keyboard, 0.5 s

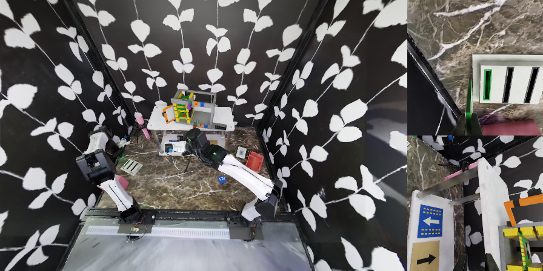R -112 536 418, -65 37 66, 8 -83 55, 19. L -552 806 479, -2 100 4, 91 4 -41, 3. Camera 908, 2 77 64, 100 -2 0

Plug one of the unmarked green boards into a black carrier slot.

R> d8 r35 w32 i11 e14 l3 x1 L> s1 x3
